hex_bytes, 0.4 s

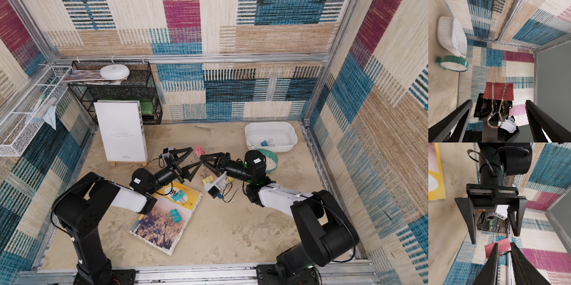R -48 643 446, -93 1 37, -8 -98 -16, 18. L -88 656 466, 84 -24 49, -29 -96 3, 83. Camera 884, -2 77 63, 100 2 0

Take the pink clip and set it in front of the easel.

7FE7F580580E7F6808FF88067FC8ED7EF7F28260DA
